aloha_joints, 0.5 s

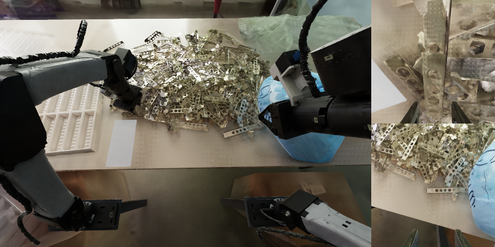R joints 30 63 76 -74 7 13, 217 -208 261, 47 13 -87, 27 -96 0, 40. L joints -17 118 86 -54 2 -84, 378 190 34, 4 -6 -100, 92 -38 6, 37. Camera 54 -7 568, 42 -1 -91, -2 -100 0
[-0.291, 2.068, 1.494, -0.945, 0.041, -1.471, 0.40, 0.531, 1.093, 1.319, -1.298, 0.127, 0.226, 0.43]

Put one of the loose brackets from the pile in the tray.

[-0.291, 2.068, 1.493, -0.952, 0.041, -1.471, 0.06, 0.531, 1.093, 1.319, -1.298, 0.127, 0.226, 0.43]
